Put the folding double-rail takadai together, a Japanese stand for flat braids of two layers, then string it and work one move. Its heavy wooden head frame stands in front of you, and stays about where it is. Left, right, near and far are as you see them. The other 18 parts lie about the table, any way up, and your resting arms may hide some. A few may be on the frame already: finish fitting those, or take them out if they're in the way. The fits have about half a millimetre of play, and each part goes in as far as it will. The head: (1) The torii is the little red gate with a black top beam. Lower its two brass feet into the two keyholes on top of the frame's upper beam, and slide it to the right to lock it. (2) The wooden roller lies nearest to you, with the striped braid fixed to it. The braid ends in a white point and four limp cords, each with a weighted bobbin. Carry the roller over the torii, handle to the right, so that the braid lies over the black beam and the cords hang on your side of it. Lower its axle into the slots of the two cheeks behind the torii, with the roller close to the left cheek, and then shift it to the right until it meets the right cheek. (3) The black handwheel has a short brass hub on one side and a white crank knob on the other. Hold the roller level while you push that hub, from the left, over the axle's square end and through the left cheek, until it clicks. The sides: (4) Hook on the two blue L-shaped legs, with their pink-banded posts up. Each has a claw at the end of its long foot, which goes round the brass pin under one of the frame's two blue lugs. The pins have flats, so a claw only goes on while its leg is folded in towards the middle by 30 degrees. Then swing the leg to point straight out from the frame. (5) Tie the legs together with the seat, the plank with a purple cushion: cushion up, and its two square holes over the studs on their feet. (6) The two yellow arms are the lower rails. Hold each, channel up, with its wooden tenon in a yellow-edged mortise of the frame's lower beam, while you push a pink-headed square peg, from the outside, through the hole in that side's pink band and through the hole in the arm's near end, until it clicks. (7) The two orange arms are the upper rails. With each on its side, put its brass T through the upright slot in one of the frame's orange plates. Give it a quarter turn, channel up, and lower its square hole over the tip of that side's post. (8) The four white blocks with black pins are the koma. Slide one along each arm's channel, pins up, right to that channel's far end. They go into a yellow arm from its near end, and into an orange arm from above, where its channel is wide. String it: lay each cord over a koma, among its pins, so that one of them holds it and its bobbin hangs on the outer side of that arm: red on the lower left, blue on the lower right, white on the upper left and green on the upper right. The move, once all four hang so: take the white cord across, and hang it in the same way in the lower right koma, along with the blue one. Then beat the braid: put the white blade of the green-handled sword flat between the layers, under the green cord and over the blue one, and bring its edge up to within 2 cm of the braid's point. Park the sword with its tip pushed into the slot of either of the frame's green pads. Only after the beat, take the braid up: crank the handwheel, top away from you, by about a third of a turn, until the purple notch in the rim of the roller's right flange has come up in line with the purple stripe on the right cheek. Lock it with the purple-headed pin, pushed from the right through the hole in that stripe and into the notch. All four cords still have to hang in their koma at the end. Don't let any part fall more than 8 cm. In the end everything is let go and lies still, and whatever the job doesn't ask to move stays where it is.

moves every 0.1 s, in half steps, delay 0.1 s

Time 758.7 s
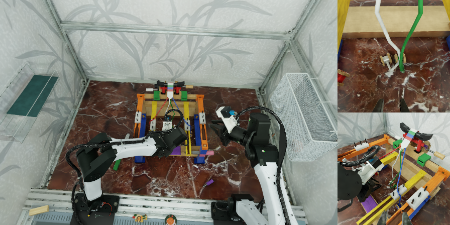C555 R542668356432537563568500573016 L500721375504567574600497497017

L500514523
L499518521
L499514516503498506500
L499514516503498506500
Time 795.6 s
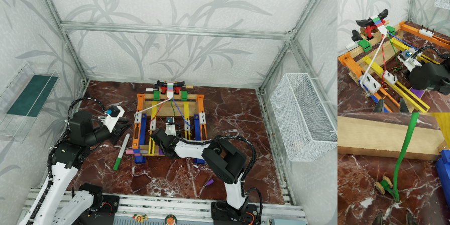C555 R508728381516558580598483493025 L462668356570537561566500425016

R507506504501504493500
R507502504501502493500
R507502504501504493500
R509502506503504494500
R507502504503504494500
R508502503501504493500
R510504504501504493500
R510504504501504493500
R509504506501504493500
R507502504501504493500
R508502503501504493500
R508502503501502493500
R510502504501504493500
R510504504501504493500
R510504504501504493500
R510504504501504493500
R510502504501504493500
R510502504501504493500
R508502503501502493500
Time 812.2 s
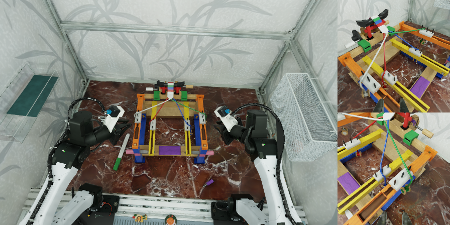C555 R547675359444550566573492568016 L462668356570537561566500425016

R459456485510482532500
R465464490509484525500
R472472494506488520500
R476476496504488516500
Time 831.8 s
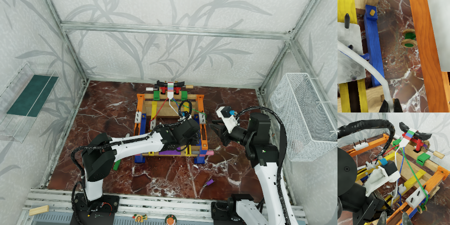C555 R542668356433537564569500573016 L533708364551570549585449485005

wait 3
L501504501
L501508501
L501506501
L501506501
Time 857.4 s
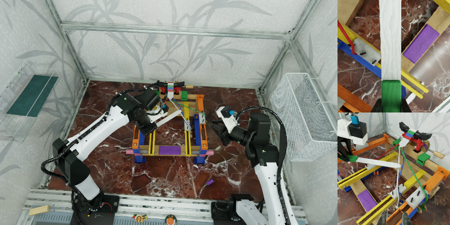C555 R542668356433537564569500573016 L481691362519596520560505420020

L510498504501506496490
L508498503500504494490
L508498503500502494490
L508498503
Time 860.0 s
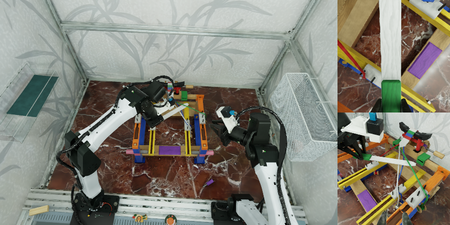C555 R542668356433537564569500573016 L488690372522595524557508418020

L485492521513500513490
L483490520511500511490
L482492518509500511490
L480492517507498510490
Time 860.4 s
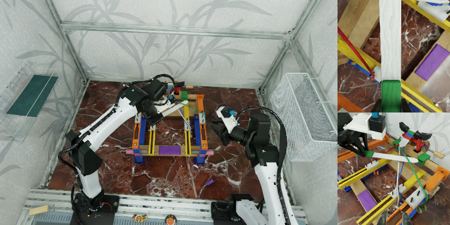C555 R542668356433537564569500573016 L487688374520594529556513418020

L479494516503498508490
L477494514501498507490
L476494516501498507490
L477494514501498507490
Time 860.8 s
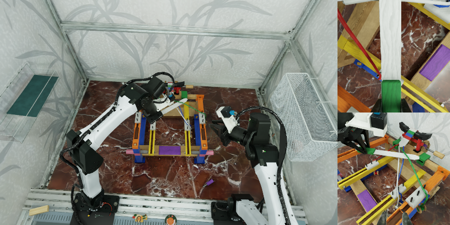C555 R542668356433537564569500573016 L486687377518594530556515418020

L480492514500498506490
L483494511
L484496507
L487498501
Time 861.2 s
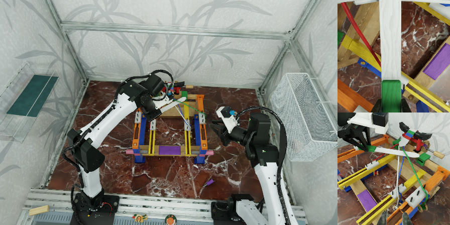C555 R542668356433537564569500573016 L484686378518594529555515418020

L487498501
L487498501
L487498501
L487498501
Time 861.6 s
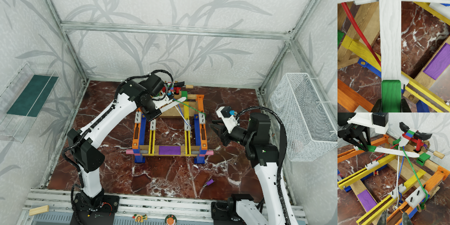C555 R542668356433537564569500573016 L484686378517594529555515418020

L487498501
L490498501
L490498501
L493498501
L493498501
L493498501
L493498501
L493498501
L493498501
L493498501
L493498501
L493496501
L496496501
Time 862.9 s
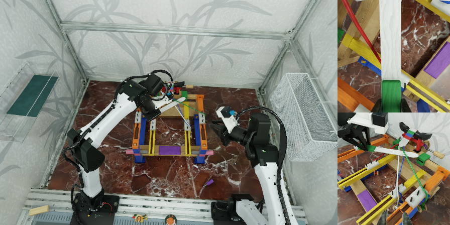C555 R542668356433537564569500573016 L484687378516594529555516418020

L496496501
L497496503
L497498503
L499498501
L499498501
L497498503
L497498503
L497498503
L499498501
L494496506
L492494509503496500490
L489492511
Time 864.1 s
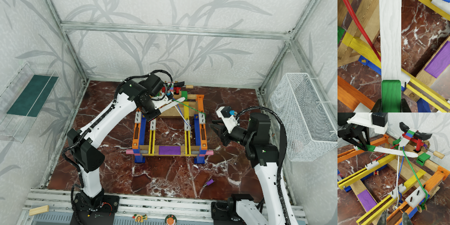C555 R542668356433537564569500573016 L483687378516594529556516418020

L489492514504496501490
L490492513
L492494511
L494496511
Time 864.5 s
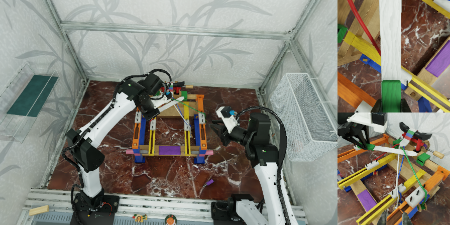C555 R542668356433537564569500573016 L482686379516594529556516418020

L494496511
L494496511
L494496511
L494496511
L494496511
L494498509
L496500507
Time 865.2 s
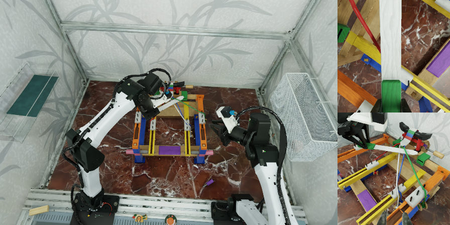C555 R542668356433537564569500573016 L482685379516594530556516419020

L497500506
L497500506
L497500506
L497500506
L497500506
L497500506
L497500506
L499502504
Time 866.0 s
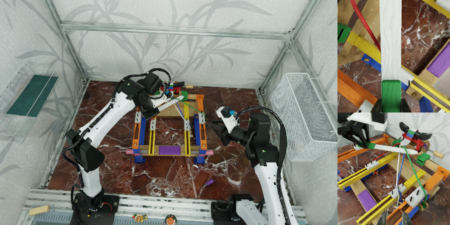C555 R542668356433537564569500573016 L482685379515594530556517419020

L499500504
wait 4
L506504497
L511510491
L517514483
L523520477
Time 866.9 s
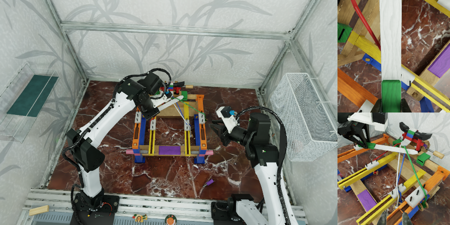C555 R542668356433537564569500573016 L482686380514594531557518420020

L527522465494498494490
L531520449489502489490
L531516432483506483490
L528514418480508480490
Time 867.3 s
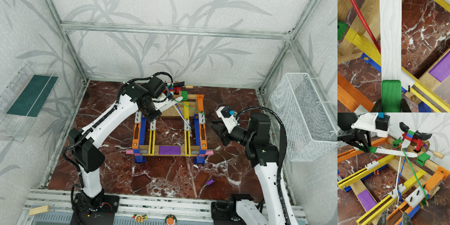C555 R542668356433537564569500573016 L482690379511594532561519423020

L518508402479508479490
L514506392479508479490
L511502384483496480490
L512498380486484483490
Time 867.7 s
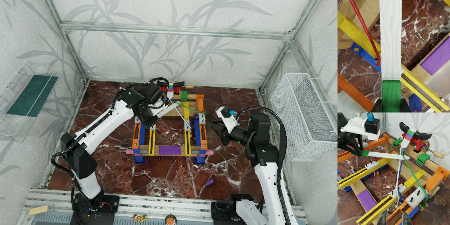C555 R542668356433537564569500573016 L479691369513595529566513426020

L512500380487472484490
L505504384489464486490
L501510400489456489490
L502514412489452492490
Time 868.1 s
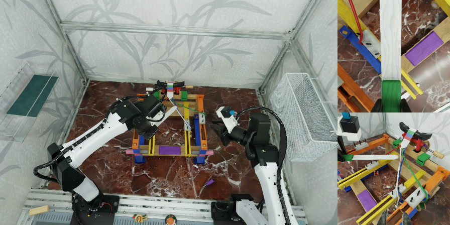C555 R542668356433537564569500573016 L480689355514594532579509439020

L507516428487450493490
L505522432484450496490
L503526441484450499490
L503528446483450500490
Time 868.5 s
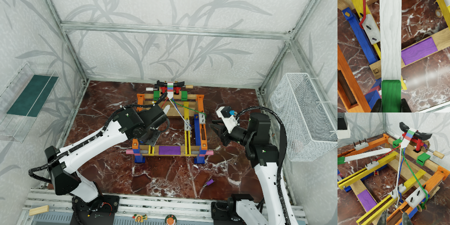C555 R542668356433537564569500573016 L482688350510593536593505463020

L508532469484450501490
L514532489486450500490
L516532507486456500490
L513534513486464500490
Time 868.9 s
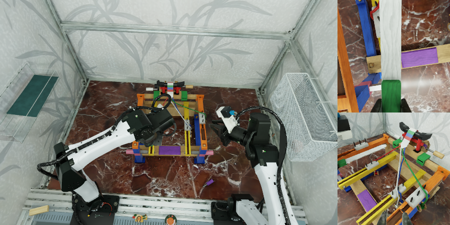C555 R542668356433537564569500573016 L484691352501593537599503490020

L506532514486478503490
L500528514486490503490
L503524511486500503490
L506522506486506503490
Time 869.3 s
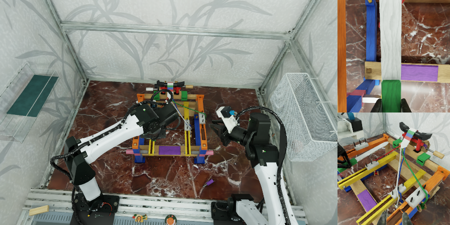C555 R542668356433537564569500573016 L483694360496593536600503506020

L511522497487510501490
L513522490486514503490
L513520487486516503490
L513518487486516503490
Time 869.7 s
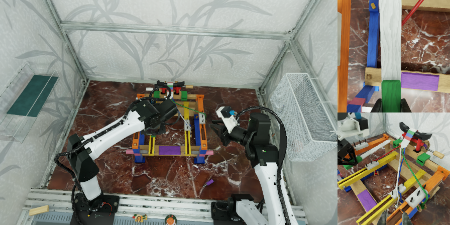C555 R542668356433537564569500573016 L483694364495593537600502508020

L513518484486516503490
L513518484484516501490
L514518486484516501490
L514518489484516501490
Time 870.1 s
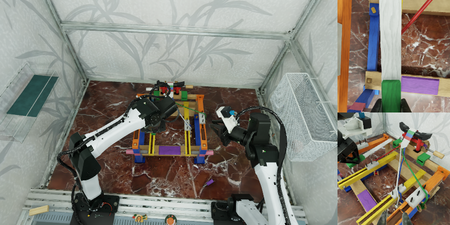C555 R542668356433537564569500573016 L483694367494593537600503509020

L515518482484516501490
L515518473484518501490
L515518467484518501490
L517518466484516501490
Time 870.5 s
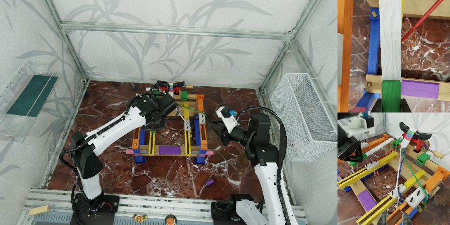C555 R542668356433537564569500573016 L483694368494593537600503509020

L517518466484516501490
L517518466486516500490
L515518467484516501490
L515518467484516501490
L514518466484516501490
L515518465484516501490
L515518465484516501490
L514518466484516501490
L514518466484516501490
L515518465484516501490
L515518465484516501490
L515518465484516501490
L514518466484516501490
L514518466484516501490
L511518469484514501490
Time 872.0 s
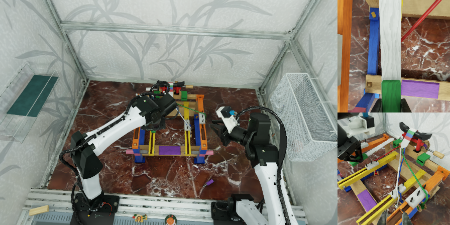C555 R542668356433537564569500573016 L483694369494593537600503508020

L511518469486512500490
L511518469486512500490
L511518469486512500490
L511518469486512500490
L511518469486512500490
L511518469486512500490
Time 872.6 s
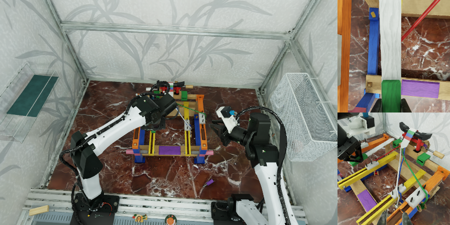C555 R542668356433537564569500573016 L483694368495593537600503507020

L508518472486510500490
L504514479490508501490
L501512482490506501490
L501512482490506501490
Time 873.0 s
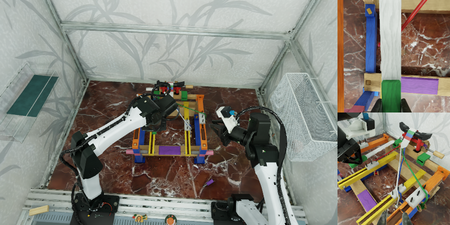C555 R542668356433537564569500573016 L484695367496593535600503504020

L501512482490506501490
L501512482490506501490
L501512482490506501490
L501512482490504501490
L501512482490504501490
L501512482490504501490
L501512482490504501490
L501512482490504501490
L500512483492504503490
L500512483492504503490
L500510483492504503490
L499510484492504503490
L497512486492504503490
L499510487492504503490
L497506480492504500490
L497502475492504500490
L496500467492506500490
L496496462490506499490
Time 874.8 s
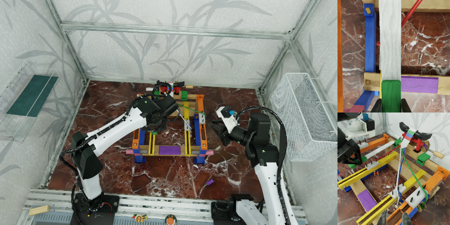C555 R542668356433537564569500573016 L485695366496594535600503503020

L496498462492506497490
L493492476
L491488492503500497490
L493486499507498496490
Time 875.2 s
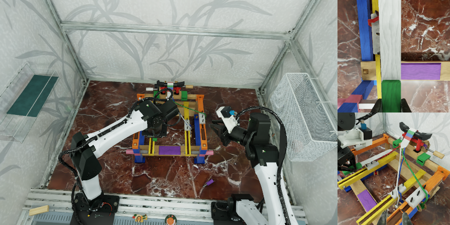C555 R542668356433537564569500573016 L485699359497596526600503498020

L493484504507498496490
L494482506508498497490
L497478511511498494490
L496476513513496496490
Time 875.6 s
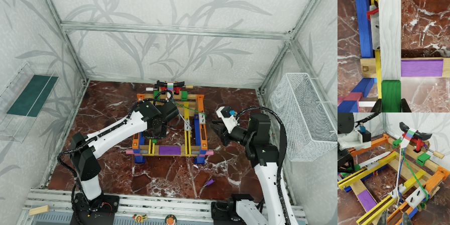C555 R542668356433537564569500573016 L485700358497597525600504497020

L496476513513496496490
L497476514511496494490
L497476514513496496490
L497476514513496496490
L497476514513496496490
L497476514513496496490
L496476516513496496490
L496478516511496497490
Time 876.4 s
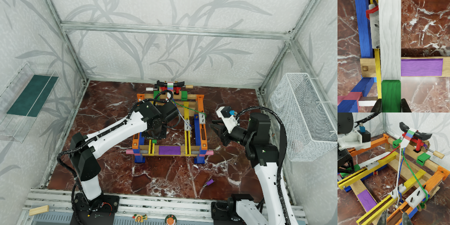C555 R542668356433537564569500573016 L485699358498597525600503497020

L497482514510496496490
L497486514508496497490
L497488514507496499490
L496488513507496499490
L496488513507496499490
L496488513507496499490
L496488513507496499490
L496488513507496499490
L497488511507496499490
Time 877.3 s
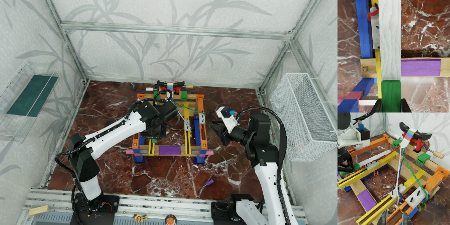C555 R542668356433537564569500573016 L485698358498596526600503497020

L499490510507498499490
L500492508
L501494507
L503496506
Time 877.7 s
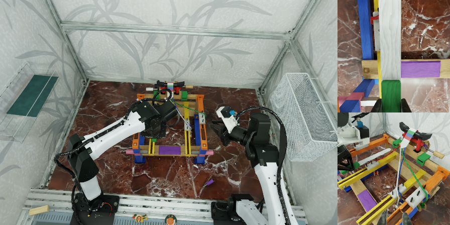C555 R542668356433537564569500573016 L485697359498596528600502498020

L501496504
L501496504
L501496504
L501496504
L500496508
L497496514
L499496516503500500490
L497496520
L500496520
L503498520
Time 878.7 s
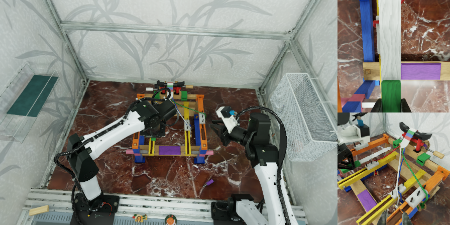C555 R542668356433537564569500573016 L484696360498596529600502499020

L503500520
L504504518
L504508518
L504510518
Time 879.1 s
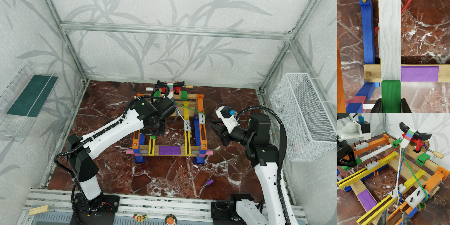C555 R542668356433537564569500573016 L484695362499595531600501499020

L504512516
L504514513
L504516510
L504516510
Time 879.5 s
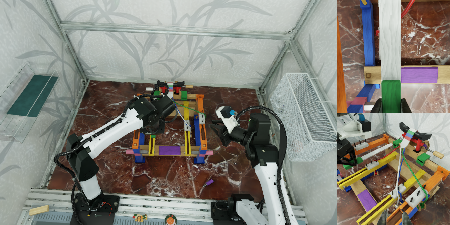C555 R542668356433537564569500573016 L484694363500595531600501499020

L504516510
L504516510
L504516510
L504516510
L506512508
L504506504
L504500501
